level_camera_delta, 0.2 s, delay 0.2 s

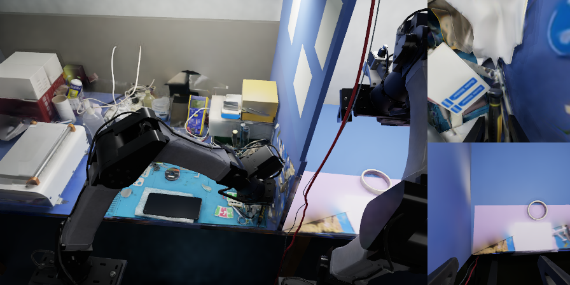R 325 393 488, 5 87 49, 99 1 -11, 92. L 150 689 487, 45 84 28, 88 -36 -32, 28. Camera 709, 0 69 72, 100 0 0

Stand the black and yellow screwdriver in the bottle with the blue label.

L500501498499501501493
